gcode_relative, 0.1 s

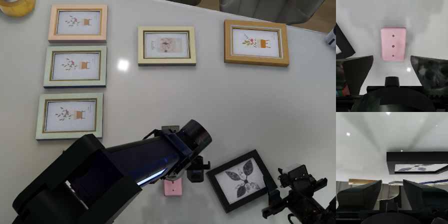R 288 -307 51, 72 37 -58, -44 90 1, 42. L 287 -57 47, 1 -9 -100, -5 99 -9, 66. Camera 153 -13 846, 35 -3 -94, 2 -100 4

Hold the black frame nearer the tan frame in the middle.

T1 G91 G1 X0.0 Y-0.4 Z-0.1 A0.0 B0.0 C0.0 S41.8
T2 G91 G1 X-0.3 Y-0.1 Z0.3
